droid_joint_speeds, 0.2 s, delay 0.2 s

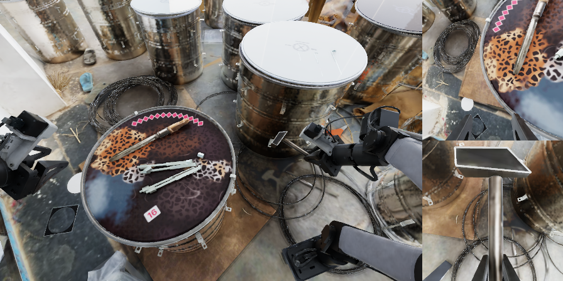R joints -39 71 41 -44 -31 -70, 243 -305 395, 52 26 -82, 56 -83 9, 15. L joints 34 92 97 -73 38 83, 346 340 573, 58 -35 -74, -74 -61 -29, 47. Camera 56 61 922, 54 -14 -83, -30 -95 -3

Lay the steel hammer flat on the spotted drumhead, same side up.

[0.62, 0.11, 0.93, -0.82, -0.06, 0.11, 1.00, 0.00, -0.02, -0.03, 0.01, 0.00, 0.00, 0.50]
